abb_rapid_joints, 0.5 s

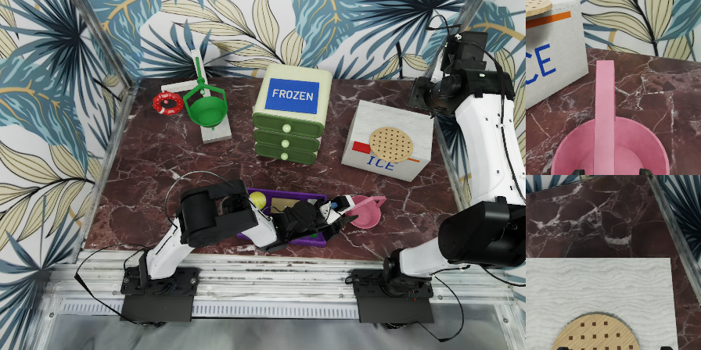R joints -6 85 91 -56 7 9, 388 -369 287, 61 -19 -77, -30 -95 -1, 50. L joints -71 127 53 64 -2 2, 176 -207 75, 33 -92 -19, -94 -33 -2, 29. Camera -127 11 844, 48 3 -88, 1 -100 -2
T_ROB_R: MoveAbsJ [-6.3,84.8,90.9,-56.1,6.5,8.9], vmax, fine, tool0;
T_ROB_R: g_MoveTo 49.8;
T_ROB_L: MoveAbsJ [-71.1,126.9,52.9,64.1,-1.5,2.1], vmax, fine, tool0;
T_ROB_L: g_MoveTo 28.9;

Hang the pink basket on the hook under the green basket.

T_ROB_R: g_MoveTo 50.1;
T_ROB_L: MoveAbsJ [-71.0,126.8,53.0,63.6,-1.8,1.6], vmax, fine, tool0;
T_ROB_L: g_MoveTo 29.7;
